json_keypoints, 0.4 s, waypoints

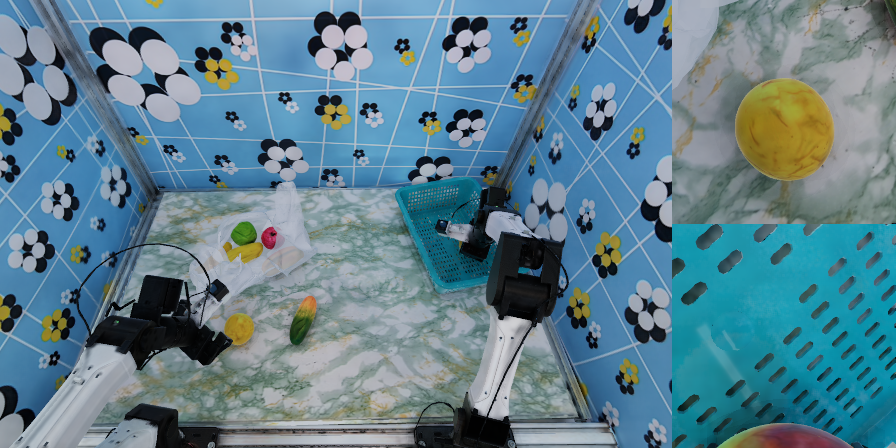R 495 -432 26, 37 -10 -93, 84 -40 37, 54. L 206 229 118, 39 -30 -87, -62 -78 -1, 89. Camera -117 -46 879, 63 1 -77, 0 -100 -1
{"right": {"points": [451.5, -419.7, 137.6, 464.1, -416.8, 12.6, 526.5, -446.2, 40.3]}, "left": {"points": [159.0, 265.5, 222.0, 172.1, 186.4, 117.3, 239.8, 272.0, 118.0]}}

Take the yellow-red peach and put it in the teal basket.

{"right": {"points": [449.8, -419.3, 136.2, 448.5, -409.5, 6.0, 535.6, -450.7, 42.9]}, "left": {"points": [164.4, 261.6, 213.1, 178.1, 181.9, 108.8, 245.8, 268.4, 109.4]}}
